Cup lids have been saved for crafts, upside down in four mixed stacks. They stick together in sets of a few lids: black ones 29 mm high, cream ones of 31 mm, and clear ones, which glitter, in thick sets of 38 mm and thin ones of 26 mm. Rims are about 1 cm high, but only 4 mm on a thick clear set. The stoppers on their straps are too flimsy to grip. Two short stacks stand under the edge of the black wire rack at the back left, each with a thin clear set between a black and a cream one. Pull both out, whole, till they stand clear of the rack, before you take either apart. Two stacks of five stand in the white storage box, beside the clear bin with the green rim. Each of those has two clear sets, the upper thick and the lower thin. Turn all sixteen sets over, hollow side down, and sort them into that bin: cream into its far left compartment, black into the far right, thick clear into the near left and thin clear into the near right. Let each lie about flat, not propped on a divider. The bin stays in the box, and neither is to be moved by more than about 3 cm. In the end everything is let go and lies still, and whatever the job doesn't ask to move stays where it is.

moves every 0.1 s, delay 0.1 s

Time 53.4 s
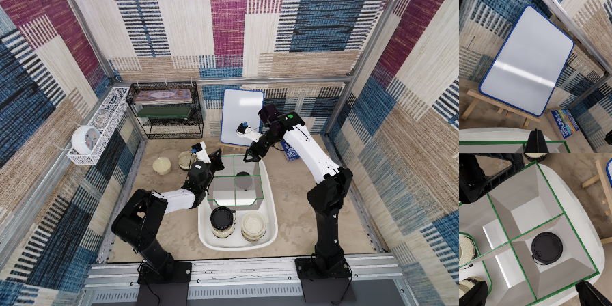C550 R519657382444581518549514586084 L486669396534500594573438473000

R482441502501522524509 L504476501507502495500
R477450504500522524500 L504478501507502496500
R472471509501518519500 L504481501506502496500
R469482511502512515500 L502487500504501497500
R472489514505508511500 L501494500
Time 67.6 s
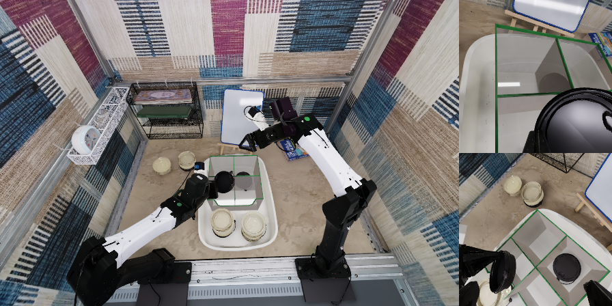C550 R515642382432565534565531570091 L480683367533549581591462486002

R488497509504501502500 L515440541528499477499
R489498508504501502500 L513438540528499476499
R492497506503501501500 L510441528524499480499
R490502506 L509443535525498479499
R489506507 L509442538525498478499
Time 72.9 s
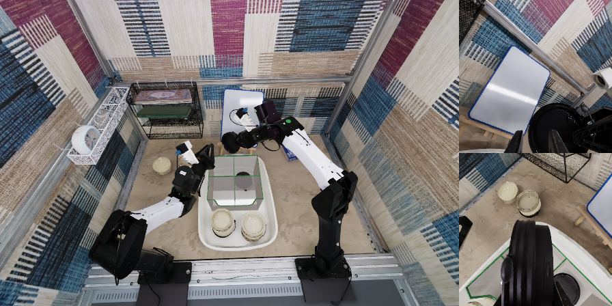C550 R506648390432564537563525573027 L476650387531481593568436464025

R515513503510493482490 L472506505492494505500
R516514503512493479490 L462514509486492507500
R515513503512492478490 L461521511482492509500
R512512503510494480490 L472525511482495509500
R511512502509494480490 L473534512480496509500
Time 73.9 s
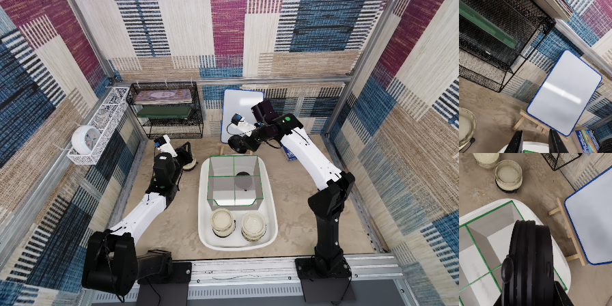C550 R512651389450575543553487584027 L449655392514511598580440495025

R509513500507494480490 L471537510479500509500
R509513500507494479490 L471542511477500509500
R509513499507494480490 L471540510478500508500
R509514499506494479490 L469539509479500508500
R510514499506494479490 L468540508479500508500
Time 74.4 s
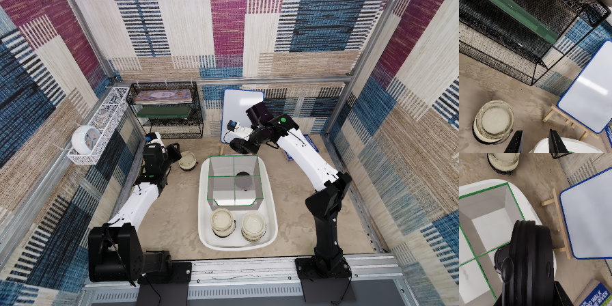C550 R514654388460579546542471586027 L436663396508532594584447511025

R510515499505494479490 L468539509479500508500
R509516499505494478490 L468539509479500508500
R509516499505494478490 L467540508479500508500
R509516500505494479490 L467539507479500508500
R510516500505494479490 L466541507479500508500
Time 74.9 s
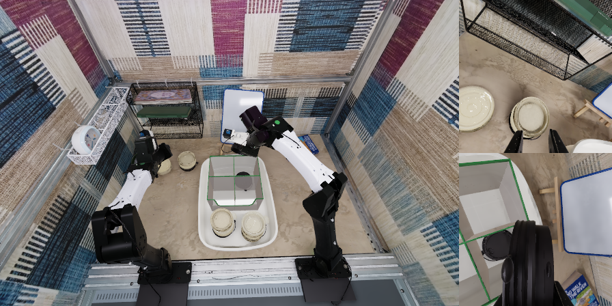C550 R515657387472582549528458586027 L421671400501551586587458524025

R511518500505494478490 L466541507479500508500
R510521499504494477490 L466541506480500508500
R509523499504494478490 L465544505479499508500
R509525500505494478490 L465546504479499508500
R509527501505494479490 L465546503479498509500
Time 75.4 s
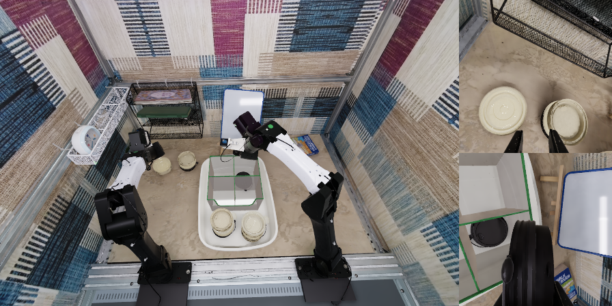C550 R517664386486585551510449586027 L407681406494568573590472534025

R508515503505496485490 L469547498479498509500
R506500504506497491490 L475544493479499508500
R505492505506499495490 L479541491481499507500
R505493503504499496490 L482536490483499506500
R505494501503500496490 L486531490486499505500
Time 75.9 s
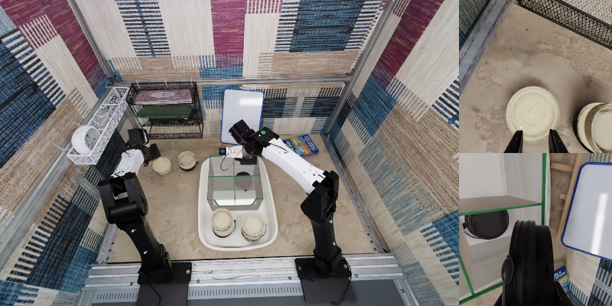C550 R517669386492584553501447585027 L399692406487579560591486539025

R505495500503500496490 L487528490487499505500
R505495500503500497490 L488526491488499504500
R503495499 L488525491489498504500
R503496499 L488525491489498504500
R501497499 L488525490489498504500
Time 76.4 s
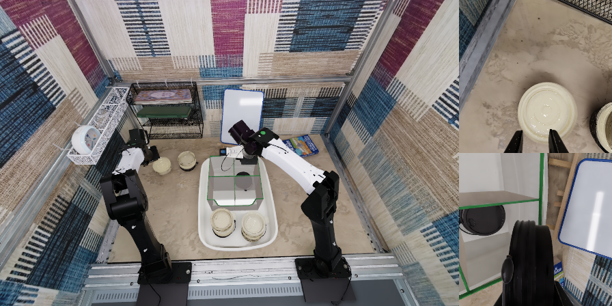C550 R518668386494583555499445584027 L396695405483582554591492540025

R501498499 L488524491490498504500
L489523491490499504500
L491521492491499503500
L493519493492499502500
L494518494493499501500
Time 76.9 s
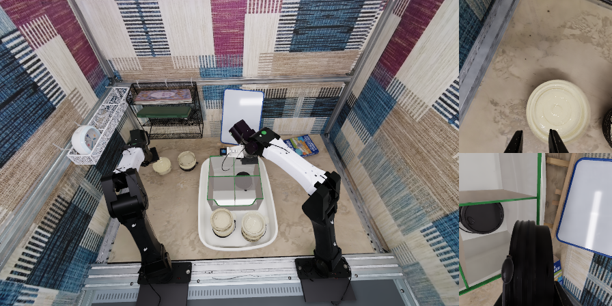C550 R519667386495583556499444583027 L394697404480584550591497542025

L494517494494499501500
L495517494494500501500
L495517494494500501500
L496515495495500501500
L497510496496500500500
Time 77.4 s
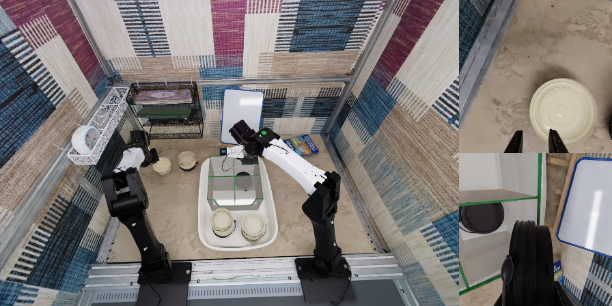C550 R519668386495583555499444583027 L393700403479586547591499542025

L499504498
hold
hold
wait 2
R498515501498500499490 L498505503
R497529503496501499490 L497512504
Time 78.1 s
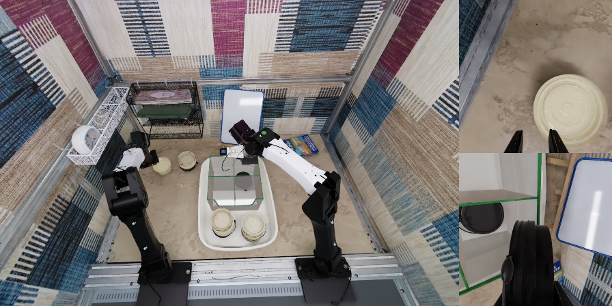C550 R519668386495583556499444583027 L393701403479587545591500542025

R497541505495501498490 L496519506
R495547507494502499490 L495522508
R494542509495502500490 L496518508
R493542509495502500490 L497516507
R495542509495503499490 L498514506
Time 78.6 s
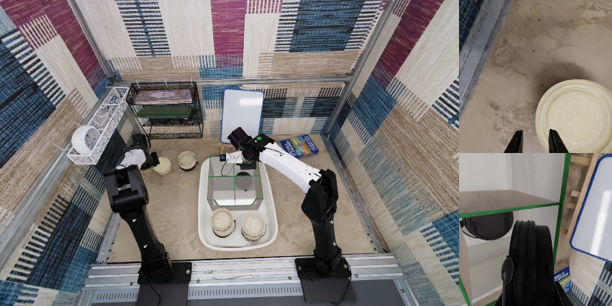C550 R518678386497585552497448585027 L391708404479587544591501542025

R497541508495503499490 L498513505
R498538508495503499490 L499513503
R499532507495503499490 L499511502
R500529506496503499490 L500511501
R500527505496503499490 L501511500
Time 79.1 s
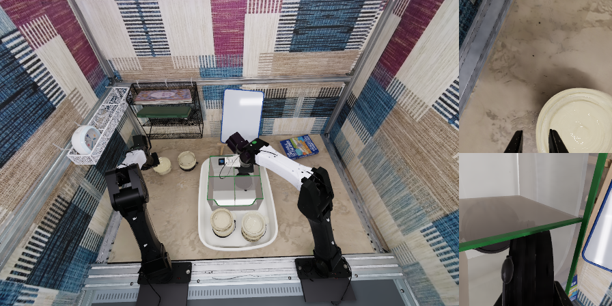C550 R517687388498587550497450587027 L390710406478587545591501542025

R500527504496503500490 L501511500
R500527505496503499490 L501511499
R500528504495503499490 L501512499
R500529504495503499490 L501512499
R500525503496503499490 L502511498
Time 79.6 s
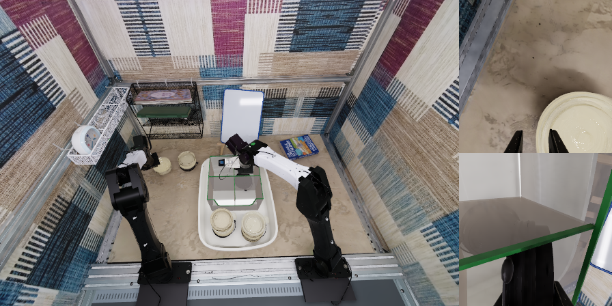C550 R517690388498587549498451587027 L390711407478586545591501542025

R500521503496502500490 L502510498
R500519503496502500490 L502509498
R500519503496502500490 L502508498
R500519502497502499490 L502508498
R500519502497502499490 L502507498
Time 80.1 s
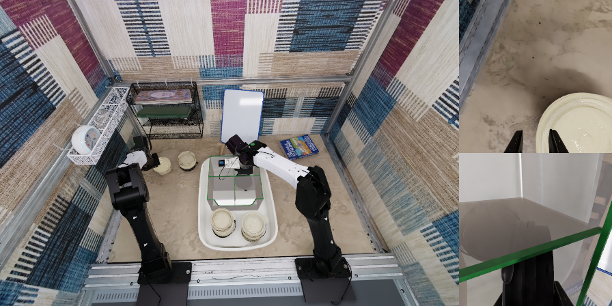C550 R516692389499588548499452588027 L390713407478587545591501542025

R500516502497502499490 L501505499
R500510500 L501502500
R501503500 L501502499
R501498500 L501501499
R501498500 L501501498
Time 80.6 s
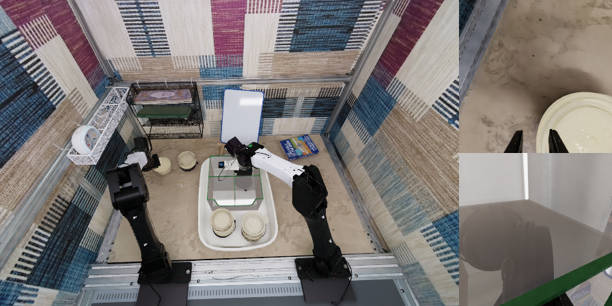C550 R516697389500589546500454589027 L390714407478586545591501542025

R501498500 L501501498
R501498500 L501501498
R501498500 L501501498
R501498500 L501501498
R501498500 L501501498
R501498500 L501501498
hold
R500498500
R500498500500500500514 L501501499499499500475
R500498500500500500505 L501501499499499500475
L500501498499499500491
R500498500500500500495
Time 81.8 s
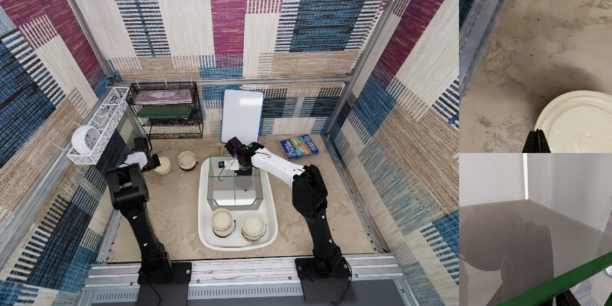C550 R516697389500589546500454589034 L390714407479586546591500542002

hold
hold
hold
R500498497499499501500 L500497499
R500496494 L499495500
R500496489490499501500 L499489501
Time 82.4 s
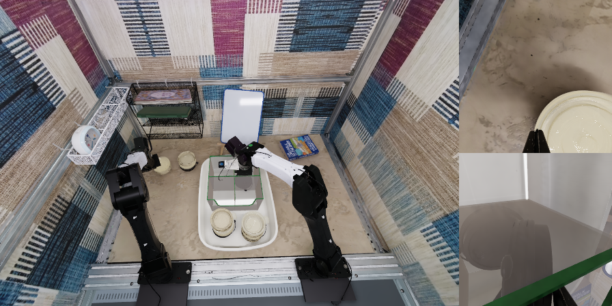C550 R516696389500589545500455589032 L390714407479586546591500542001

R501495484483499502500 L499484501
R500494481477499502506 L499476503
R504505475472499500506 L498468505
R506516473475498497500 L507456507508501500499
R507519474481498496500 L515447509514503498499
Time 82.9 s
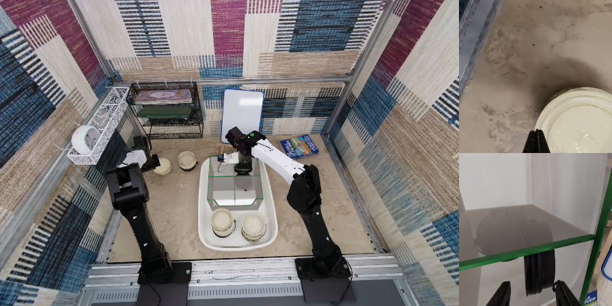C550 R515690388494595532502468595036 L391713404480590540591501542001

R507516478487498496500 L515448510515503498499
R504504487497499498500 L524445510520504495499
R502497494505499498500 L533448511523505493499
R501493497509500498500 L536455510523506492499
R500480501514501502500 L539451514526506492500
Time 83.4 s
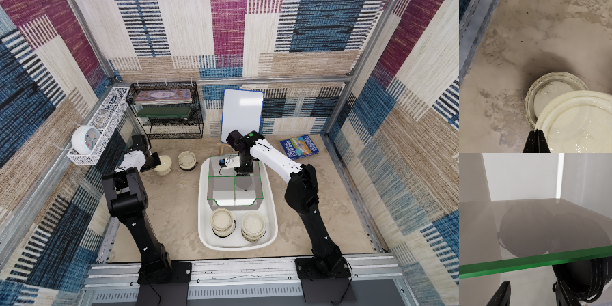C550 R517694383498598521501479598036 L398704400486587547591493541001

R496472504516502505500 L540448518529506492499
R496473503515502506500 L539448517529506492499
R496472504510505509500 L540446518530506492500
R497472501505507512500 L541445518530506492500
R497471499501509514500 L541446517530506492500
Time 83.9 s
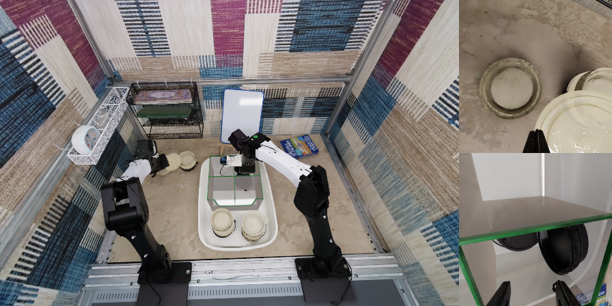C550 R517687383494594533505468594036 L412699399498578562591476533001

R497467497499509516500 L543445516530506491500
R499463497498510517500 L544443516530506491500
R500461495497509518500 L544442514530506490500
R500462492496509518500 L545441513531506490500
R499463491496509518500 L545441512531505490500
